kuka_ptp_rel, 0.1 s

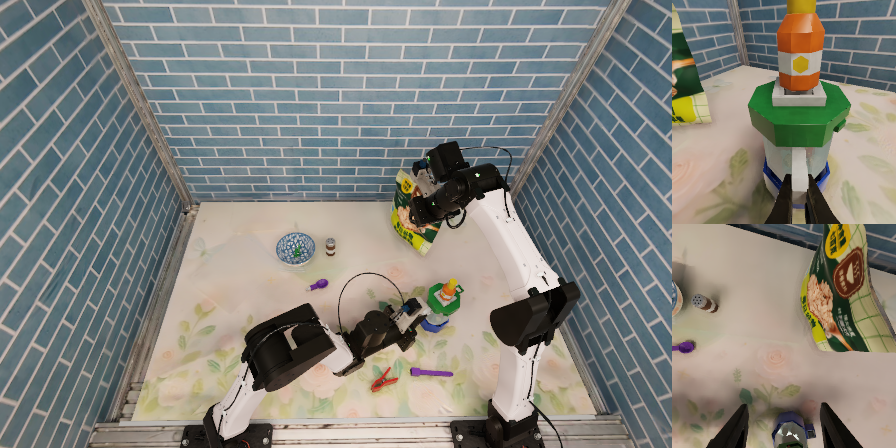R joints 19 116 132 -78 0 0, 442 -156 268, 43 15 -89, 32 -95 -1, 49. L joints -60 122 51 61 1 0, 260 -162 88, 47 -86 -18, -88 -48 0, 10. Camera -112 71 916, 63 -2 -77, -2 -100 1

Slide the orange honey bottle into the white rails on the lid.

R: GRIP(49.9)
L: PTP_REL {A1 -0.01, A2 0.15, A3 -0.02, A4 0.17, A5 -0.02, A6 0.06}
L: GRIP(0.0)
